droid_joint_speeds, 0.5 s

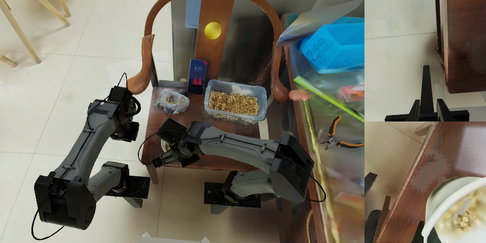R joints 65 72 46 -53 7 -57, 118 -10 78, 19 11 -97, 84 50 22, 5. L joints -6 55 44 -69 -1 -1, 160 197 106, 16 0 -99, -8 -100 -1, 20. Camera -174 -16 847, 49 2 -87, 8 -100 2

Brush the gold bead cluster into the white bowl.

[-0.14, 0.12, -0.08, 0.22, -0.03, -0.13, 1.00, 0.00, 0.00, 0.00, 0.00, 0.00, 0.00, 0.77]
